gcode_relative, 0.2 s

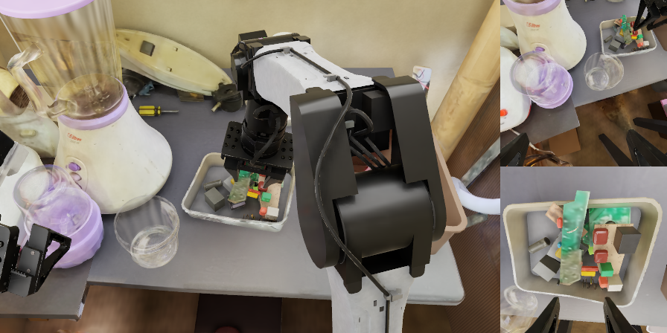R 377 -34 86, 5 13 -99, -18 -97 -14, 44. L 208 227 215, 60 -24 -76, -36 -93 2, 94. Camera -57 -20 665, 62 -2 -78, -3 -100 0

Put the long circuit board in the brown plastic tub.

T1 G91 G1 X-0.8 Y3.5 Z-5.0 A0.0 B0.4 C-0.4 S44.2
T2 G91 G1 X0.0 Y0.0 Z0.0 A0.0 B0.0 C0.0 S94.6
